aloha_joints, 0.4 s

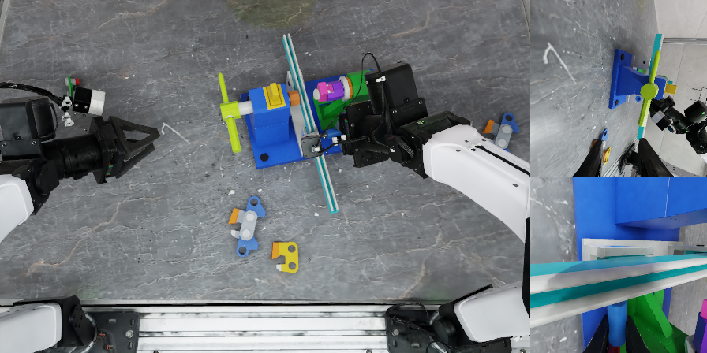R joints 22 92 49 -16 -9 -83, 341 -142 61, 41 34 -85, 85 20 49, 15. L joints 3 78 33 -9 53 -42, 300 188 117, 41 -78 -47, 22 -42 88, 33. Camera 3 6 815, 32 -1 -95, -1 -100 1
[0.060, 1.361, 0.575, -0.154, 0.922, -0.739, 0.35, 0.378, 1.609, 0.860, -0.274, -0.162, -1.445, 0.16]

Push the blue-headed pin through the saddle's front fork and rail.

[0.060, 1.361, 0.575, -0.154, 0.922, -0.739, 0.36, 0.422, 1.618, 0.868, -0.267, -0.140, -1.402, 0.12]
